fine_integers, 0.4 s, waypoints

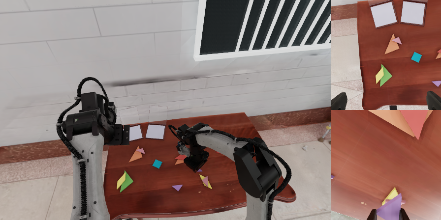R 270 -55 62, -12 -9 -99, 68 -73 -1, 25. L 277 277 308, 46 1 -89, 2 -100 0, 94. Camera -93 75 824, 70 1 -71, -1 -100 -2
26959,-5464,6185,28783,11282,-2221,2513,27678,27654,30786,-30482,-287,-7509,9400

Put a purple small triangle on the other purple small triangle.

21224,2432,5260,21606,22742,-88,2056,27675,27651,30789,-30482,-286,-7509,9400
